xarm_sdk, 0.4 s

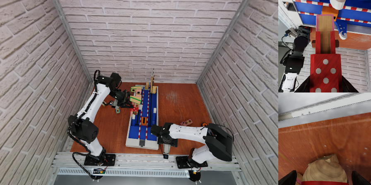R 115 -160 32, 4 -24 -97, 21 95 -23, 84. L 276 97 283, -11 -72 -68, 99 -2 -14, 46. Camera -118 50 890, 63 1 -78, 2 -100 1
right.set_servo_cartesian([114.6, -160.4, 32.2, -166.6, 5.4, 168.7])
right.set_gripper_position(777)
left.set_servo_cartesian([276.0, 97.3, 283.5, -168.2, 45.7, 97.6])
left.set_gripper_position(428)

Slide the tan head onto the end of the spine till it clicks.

right.set_servo_cartesian([115.7, -159.7, 31.9, -166.9, 5.3, 168.7])
right.set_gripper_position(227)
left.set_servo_cartesian([276.0, 97.2, 283.3, -168.0, 45.6, 97.7])
left.set_gripper_position(1)
